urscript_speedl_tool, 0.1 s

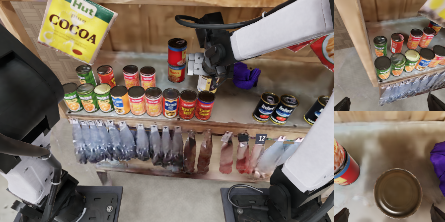R 135 385 541, 10 68 73, 99 -1 -13, 91. L -337 272 338, 28 48 83, 95 -1 -31, 86. Camera 494, 0 74 67, 100 0 0

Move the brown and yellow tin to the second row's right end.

speedl(in_tool([-0.031, 0.031, 0.066, -0.04, -0.22, 0.06]), a=5) # right
rq_move(0) # right
speedl(in_tool([0.000, 0.000, 0.000, 0.00, 0.00, 0.00]), a=5) # left
rq_move(16) # left
